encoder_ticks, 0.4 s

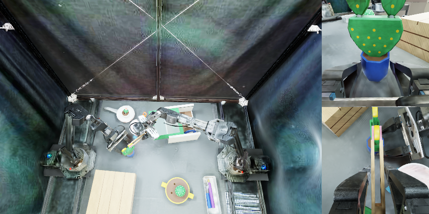R joints -23 29 -18 40 62 -75, 107 94 152, -41 52 -75, 78 62 0, 19. L joints 55 28 53 -83 79 172, 57 167 30, -64 -74 -20, -76 65 -1, 52. Camera -210 -10 1220, 43 -1 -90, 2 -100 2
1781,2374,1844,2509,2758,1192,19,2675,2367,2652,1100,2942,4004,52

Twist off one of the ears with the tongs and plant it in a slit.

1845,2256,2034,2446,2529,1398,8,2676,2367,2652,1100,2942,4004,40
